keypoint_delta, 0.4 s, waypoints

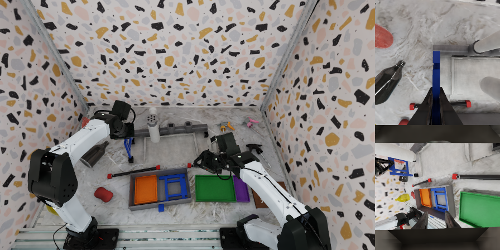R 58 706 378, -63 72 29, 75 66 -1, 34. L -285 718 542, -8 88 46, 99 1 14, 10. Camera 873, 1 77 64, 100 -1 0

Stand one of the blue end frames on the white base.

R500500500497497500503503500 L498506496490496505509496508
